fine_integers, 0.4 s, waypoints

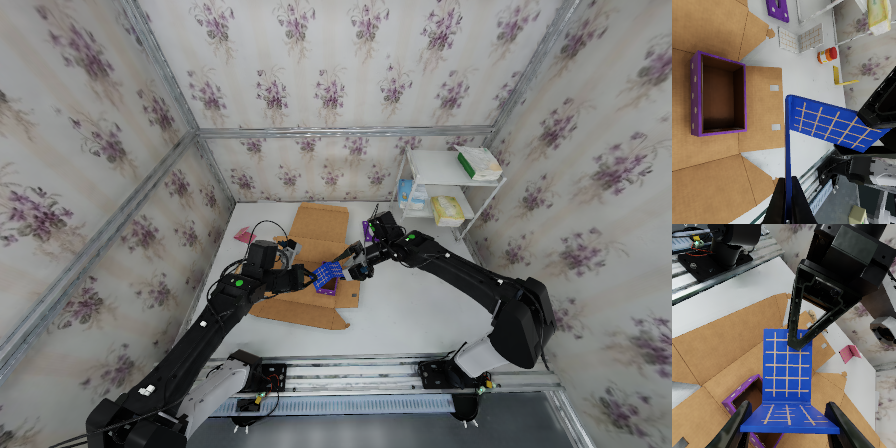R 249 39 213, -13 86 -49, 69 44 58, 54. L 231 120 191, 32 -74 -59, -17 -66 73, 3. Camera -56 59 788, 64 -1 -77, -2 -100 1
24877,3855,21270,-7982,-22269,-12120,5374,23083,12020,19090,22442,-272,4663,296

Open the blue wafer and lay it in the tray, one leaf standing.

24923,3196,21508,-6420,-20816,-12548,4388,23279,12595,18993,20995,-1586,5041,0
